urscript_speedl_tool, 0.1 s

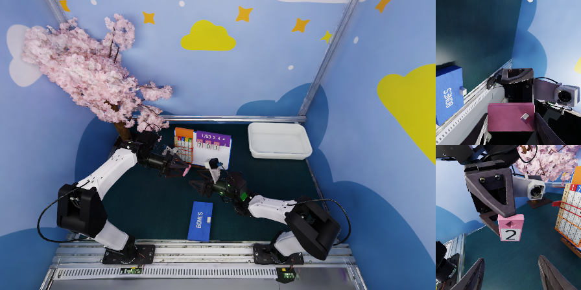R -85 684 382, -92 8 39, 39 35 85, 59. L -135 662 405, 92 39 -10, 40 -90 16, 49. Camera 894, 1 78 63, 100 -1 0

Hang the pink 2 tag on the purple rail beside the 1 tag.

speedl(in_tool([0.002, 0.000, 0.063, 0.03, -0.02, 0.00]), a=5) # right
rq_move(100) # right
speedl(in_tool([0.000, 0.000, 0.000, 0.00, 0.00, 0.00]), a=5) # left
rq_move(234) # left
